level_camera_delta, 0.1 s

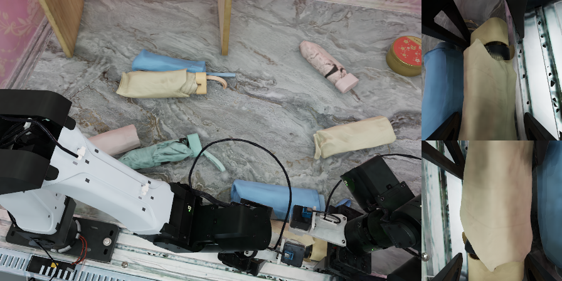R 208 686 143, -39 92 -3, 24 13 96, 68. L 108 678 165, 66 74 14, -23 38 -89, 70. Camera 706, 1 88 47, 100 -1 0

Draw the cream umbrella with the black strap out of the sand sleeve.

R501501503501500499497 L499501500499500500497
